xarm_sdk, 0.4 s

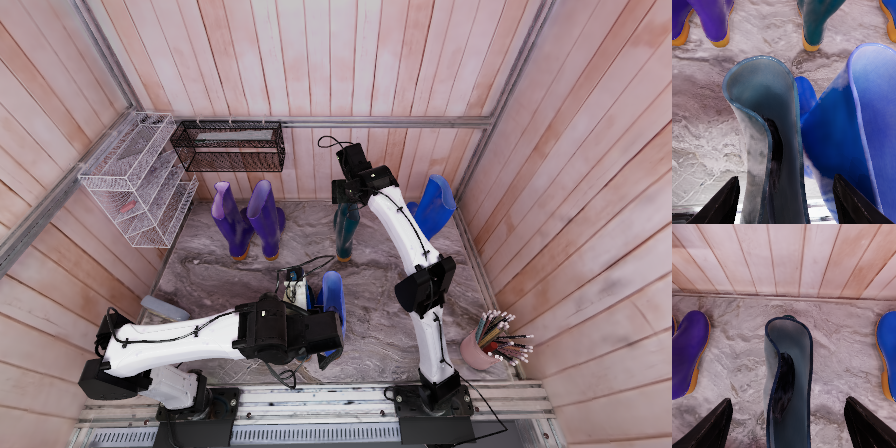R 498 -104 296, 65 7 -75, 7 -100 -3, 77. L 139 25 262, 62 -8 -78, -4 -100 7, 66. Camera -125 -46 900, 64 -1 -77, -1 -100 0
right.set_servo_cartesian([497.7, -103.8, 295.6, -177.5, -40.9, 2.5])
right.set_gripper_position(695)
left.set_servo_cartesian([139.2, 25.5, 261.6, 174.9, -38.2, 1.2])
left.set_gripper_position(599)

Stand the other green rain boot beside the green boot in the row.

right.set_servo_cartesian([473.5, -106.2, 316.7, -178.8, -40.4, 3.4])
right.set_gripper_position(705)
left.set_servo_cartesian([144.7, 24.8, 249.8, 176.2, -37.2, -0.2])
left.set_gripper_position(600)
